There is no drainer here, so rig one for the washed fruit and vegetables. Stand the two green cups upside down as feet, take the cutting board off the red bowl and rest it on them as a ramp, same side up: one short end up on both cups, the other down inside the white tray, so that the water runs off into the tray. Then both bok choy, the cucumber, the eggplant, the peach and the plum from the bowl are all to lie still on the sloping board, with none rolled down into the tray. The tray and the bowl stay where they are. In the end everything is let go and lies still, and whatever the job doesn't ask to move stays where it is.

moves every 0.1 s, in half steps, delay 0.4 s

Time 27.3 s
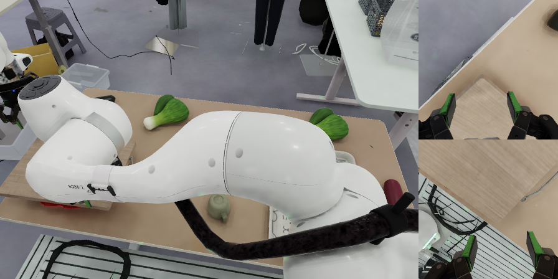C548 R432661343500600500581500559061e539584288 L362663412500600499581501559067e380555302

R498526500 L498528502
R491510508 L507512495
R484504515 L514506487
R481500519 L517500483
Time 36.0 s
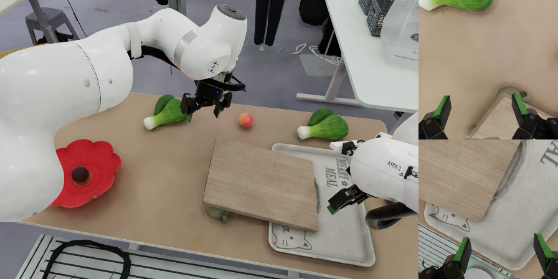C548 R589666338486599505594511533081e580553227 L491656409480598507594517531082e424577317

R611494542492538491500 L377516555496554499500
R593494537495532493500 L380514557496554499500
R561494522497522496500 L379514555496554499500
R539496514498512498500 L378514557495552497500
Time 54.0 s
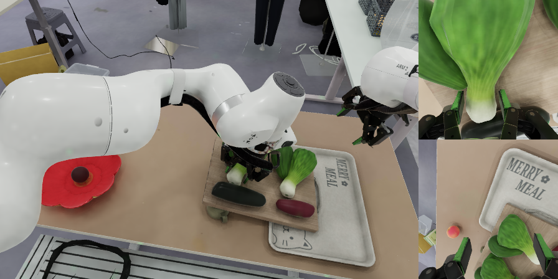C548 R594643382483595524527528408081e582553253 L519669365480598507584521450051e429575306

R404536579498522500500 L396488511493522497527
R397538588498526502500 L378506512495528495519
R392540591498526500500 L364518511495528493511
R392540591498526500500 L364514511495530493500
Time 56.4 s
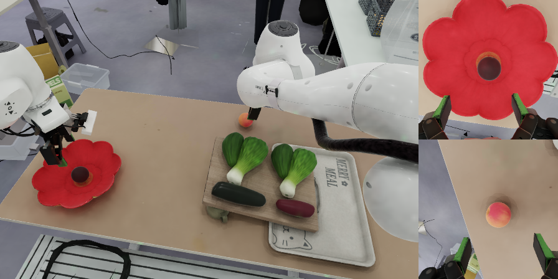C548 R536664428493596527481525405081e575577298 L398664380500600500507500400082e370552272

hold
R499510504 L504510497
R497522507 L507520493
R495548517 L512548488
R496564523 L517568483
R494572527 L512580488
R494568525 L508576497
R495544519 L501554504
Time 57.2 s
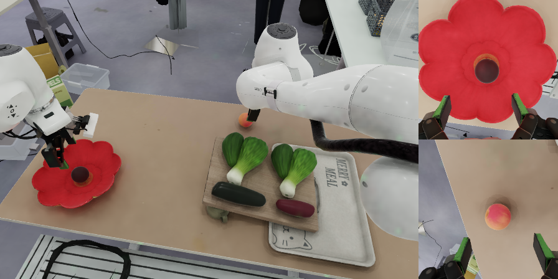C548 R536667429493596526481525405081e575579300 L399667379500600499507499400082e371552274

R498526512 L500534502
R501506506502500500460 L500512502502502500460
R500502502502500500460 L500504500500500500460
R500502500502500500460 L500502500500500500460
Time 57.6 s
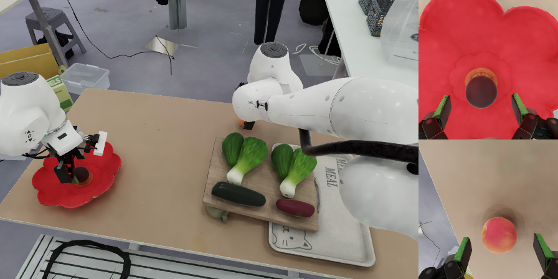C548 R535682433493596526481525405081e573586306 L401682376500600499507499400082e374551280

R502500500502500500460 L500502500500500500460
R502500500500500500460 L500502500500500500460
R502500498500500500460 L500502500500500500460
R500486498500500500460 L500488500500500500460
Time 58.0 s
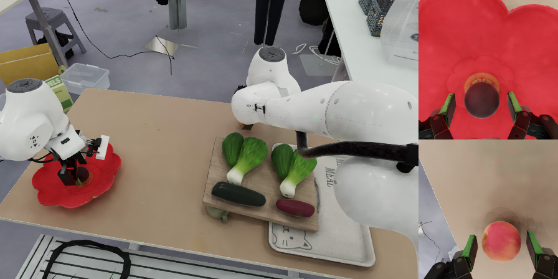C548 R534684434493596527481525405060e572588307 L401685377500600500507500400067e376551282

R500472498500500500460 L500474500500500500460
R500432498 L516438499500502500460
R500406498 L530416497
R499374496 L572418492501506504490
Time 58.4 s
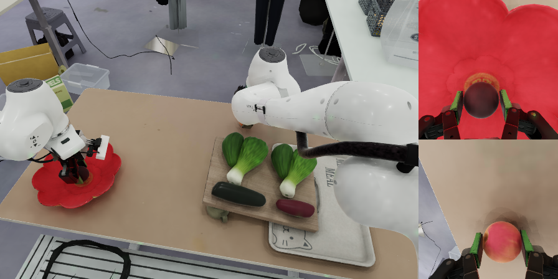C548 R535684434493596527481526405050e572588307 L401684377500600500507500400051e376551282

R499366494 L600438491499510508490
R503384471496500501490 L631462492499512508490
R506408448494500501490 L633470496499512508490
R513450407490498502490 L633472494499512506490
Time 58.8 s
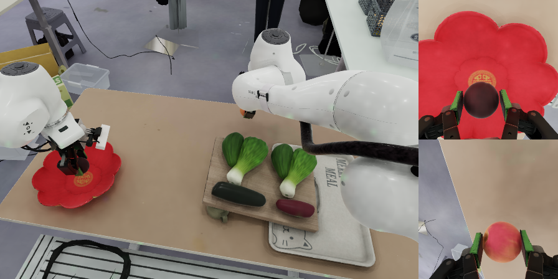C548 R535668434493596528480526406050e572583303 L407671377501600500505500400051e373551276

R516474378486498502490 L632470492499510506490
R521496359487498504490 L633468494499510506490
R519500357487496504490 L631472496499512508490
R518504355487496504490 L617474497499510506490
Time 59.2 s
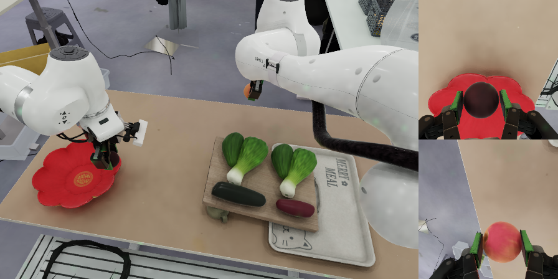C548 R536645426493597525480523405049e573573294 L434663375495600501495501400051e379551279

R519500357487498504490 L599476498501508506490
R518504363487498504490 L559482500501506504490
R519510369486498502490 L536488500
R513540407492498501490 L511494502
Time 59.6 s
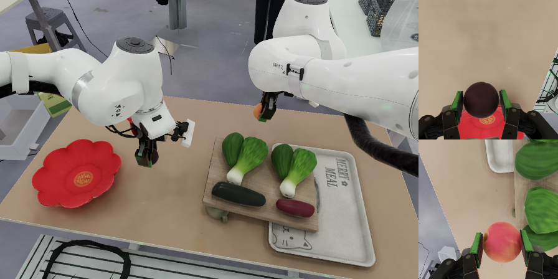C548 R540643397491599514481512403049e576560273 L463657373491600501486500401051e391553287

R508564438494498503490 L502496500
R502590475
R499594494
R497580505
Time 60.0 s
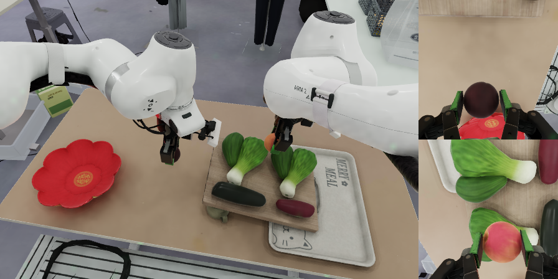C548 R544645369490599503482502402049e578553254 L475655372489599502482500402051e398555292

R496568503
R498542502
R498532502
R496512503
